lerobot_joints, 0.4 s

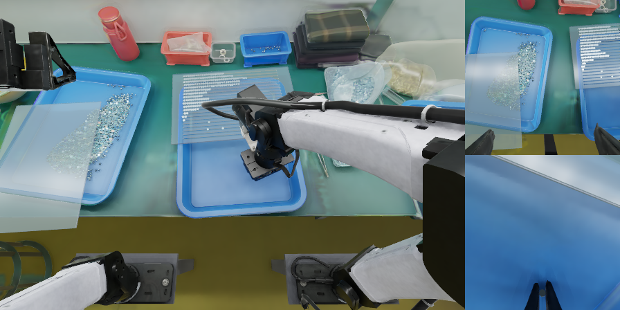R joints 33 100 57 -46 1 8, 246 -70 15, 3 1 -100, 42 -91 0, 5. L joints 14 77 100 -84 7 11, 276 276 311, 49 0 -87, 1 -100 1, 92. Camera 50 1 552, 40 0 -91, 0 -100 0
{"right_j1.pos": 32.7, "right_j2.pos": 99.6, "right_j3.pos": 57.4, "right_j4.pos": -46.2, "right_j5.pos": 0.6, "right_j6.pos": 8.1, "right_grip.pos": 5, "left_j1.pos": 13.5, "left_j2.pos": 77.3, "left_j3.pos": 99.5, "left_j4.pos": -84.2, "left_j5.pos": 7.3, "left_j6.pos": 11.3, "left_grip.pos": 100}

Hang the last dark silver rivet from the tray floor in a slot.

{"right_j1.pos": 32.0, "right_j2.pos": 95.7, "right_j3.pos": 61.4, "right_j4.pos": -49.9, "right_j5.pos": 0.4, "right_j6.pos": 5.7, "right_grip.pos": 1, "left_j1.pos": 13.5, "left_j2.pos": 77.3, "left_j3.pos": 99.5, "left_j4.pos": -84.2, "left_j5.pos": 7.3, "left_j6.pos": 11.3, "left_grip.pos": 100}
